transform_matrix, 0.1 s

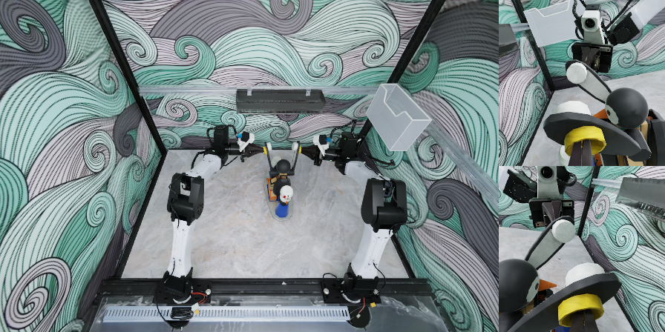R 496 -165 247, 29 96 -7, 94 -26 24, 0. L 493 11 249, 5 -100 -6, -97 -4 -22, 0. Camera -138 68 869, 66 -1 -75, 0 -100 0
right matrix: -0.207 0.936 0.286 0.496 0.135 -0.262 0.956 -0.165 0.969 0.236 -0.072 0.247; gripper: 0.000
left matrix: -0.219 -0.974 0.052 0.493 -0.071 -0.037 -0.997 0.011 0.973 -0.222 -0.061 0.249; gripper: 0.000

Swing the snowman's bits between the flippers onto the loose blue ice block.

right matrix: -0.196 0.931 0.308 0.476 0.147 -0.282 0.948 -0.167 0.970 0.231 -0.082 0.253
left matrix: -0.219 -0.975 0.040 0.474 -0.070 -0.025 -0.997 0.007 0.973 -0.221 -0.063 0.254
